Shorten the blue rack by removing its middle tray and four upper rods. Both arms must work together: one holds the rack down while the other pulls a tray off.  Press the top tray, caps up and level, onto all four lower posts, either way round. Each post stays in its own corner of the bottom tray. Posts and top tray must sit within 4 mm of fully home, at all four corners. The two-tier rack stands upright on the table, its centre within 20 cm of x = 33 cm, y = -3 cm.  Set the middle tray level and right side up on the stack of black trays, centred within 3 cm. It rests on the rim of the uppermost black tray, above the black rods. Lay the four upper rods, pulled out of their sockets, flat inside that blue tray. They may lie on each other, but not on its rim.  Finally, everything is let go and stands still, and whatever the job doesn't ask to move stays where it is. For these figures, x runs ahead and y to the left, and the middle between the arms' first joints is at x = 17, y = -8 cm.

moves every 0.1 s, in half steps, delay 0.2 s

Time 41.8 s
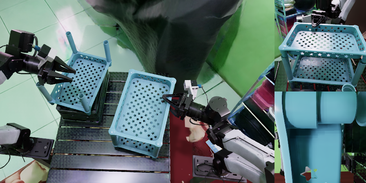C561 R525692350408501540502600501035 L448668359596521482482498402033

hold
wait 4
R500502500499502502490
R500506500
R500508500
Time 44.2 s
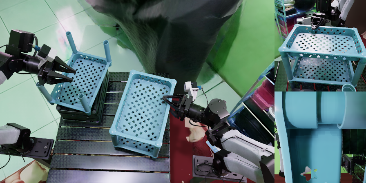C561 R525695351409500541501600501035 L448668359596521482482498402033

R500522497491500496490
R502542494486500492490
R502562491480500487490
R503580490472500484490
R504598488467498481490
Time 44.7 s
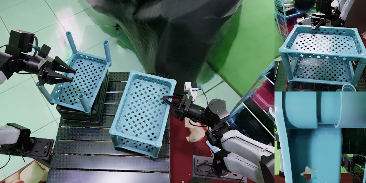C561 R525696351409501541501600500035 L448668359596521482482498402033

R506616485461498476490
R505610484462498477490
R506602482465498477490
R506600482468498476490
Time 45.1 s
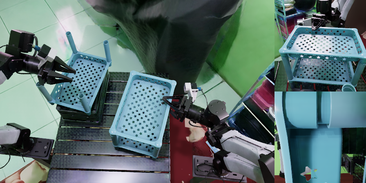C561 R525697351409500541500600499035 L448668359596521482482498402033

R507600483467498478490
R505574486476498482490
R502546491487498488490
R501520496495498494490
R497502500501498498490
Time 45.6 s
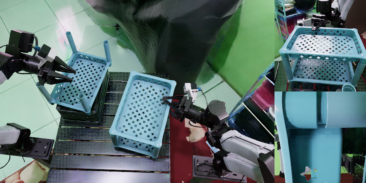C561 R525697351409500541500600499035 L448668359596521482482498402033

R497504500
R497504500
R497504500
R497504500
R497504500
R497504500
R497504500
R497504500
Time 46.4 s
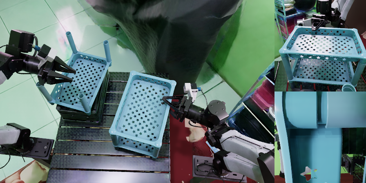C561 R525697351409500541500600500035 L448668359596521482482498402033

R498504499
R498504499
R500504500
R500504500
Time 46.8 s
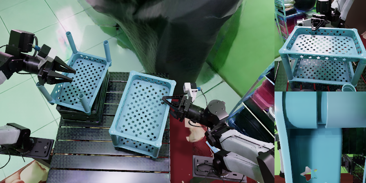C561 R525697351409500541500600500035 L448668359596521482482498402033

R500504500
R500504500
R500504500
hold
hold
R500504500
R500504500
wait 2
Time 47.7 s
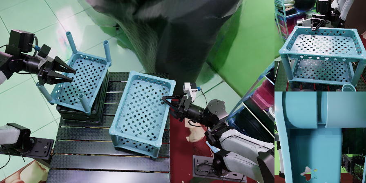C561 R525697351409501541501600500035 L448668359596521482482498402033

hold
R500502500498500499536 L494504515499490504521
R500502500497500500536 L488506533498480509521
R500500500499500502531 L480512555498468513511
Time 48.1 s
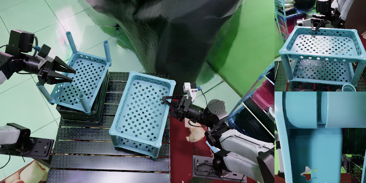C561 R525697351409501541501600501037 L448668359596521482482498402038

R500488500 L472514571497458518500
R512484494506500505500 L469516579496452519500
R523482489506500505500 L468516581496448519500
R532484484505500504500 L464514583497446518500
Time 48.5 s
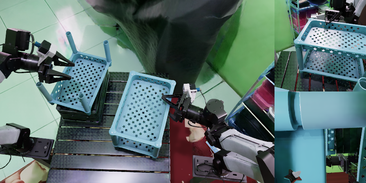C561 R525699351409504541503600497070 L445670366596527495497496400053

R533494482 L461514586498444516500
R530506480 L459514586500444517500
R527514480494496498500 L456514587501444516500
R527516480493496500500 L453514587499442514500
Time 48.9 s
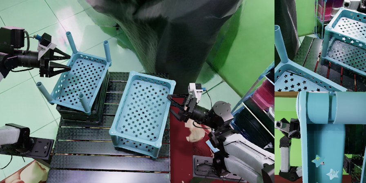C561 R529695349409500542501600503070 L440674378591537518521493403054

R528512479494496501500 L451516590500440513500
R525510479496494499500 L449518592500440513500
R525508479494494501500 L450518595500440513500
R526506482494494498500 L452518599502438511500
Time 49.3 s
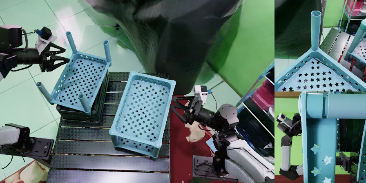C561 R534696348410500543501600503070 L435678389581544539546494411054

R529502481492494497500 L454518600502438511500
R529480491492496494500 L467512592504442508500
R526454502493496492500 L480506585505448506500
R516426509494496491500 L486494562508464503500
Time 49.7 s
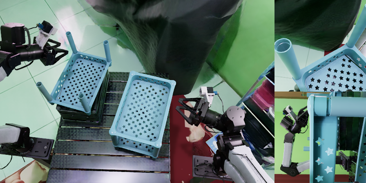C561 R540695346410500544501600503070 L429683401564552557568496427054

R507418510493494490500 L486484542510474500500
R501448506490494490500 L489472529511484498500
R490458513484494488500 L492470521512490497500
R481456516482496487500 L495472516511492498500
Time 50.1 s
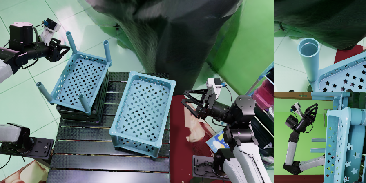C561 R542682348410504543506600503070 L427687408553555565579498438054

R483462513488496489500 L497472515511494498500
R468462516491496486500 L498476513510496497500
R455474521486496482500 L501478508507498498500
R457474521489496484500 L502482504
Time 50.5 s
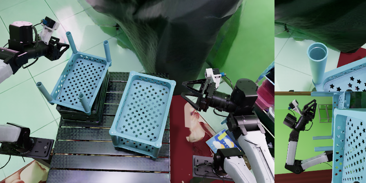C561 R540675351409511539511599496070 L426686409550553568581499441054

R453482527491500481500 L500488503
R444494528488500479500 L500494500
R446486520494500481500
R441486523497500483500
